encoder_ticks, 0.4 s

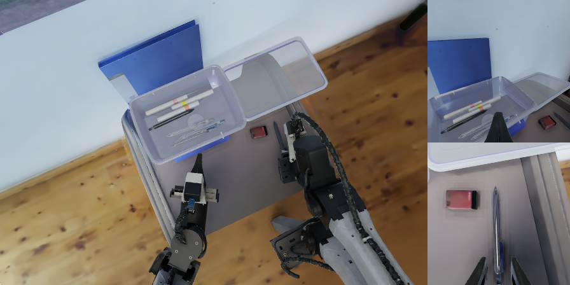R joints -8 52 21 -29 4 5, 218 -272 50, 50 -14 -86, -25 -97 1, 27. L joints -51 93 23 69 -17 0, 295 -59 177, 83 -56 -1, -56 -83 0, 0. Camera 206 -47 864, 15 -8 -98, -47 -88 0
1953,2636,2286,1724,2090,2101,27,1463,3105,2314,2832,1849,2047,0

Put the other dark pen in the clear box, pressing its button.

1933,2806,2241,1977,2064,2072,28,1463,3105,2314,2832,1849,2047,0
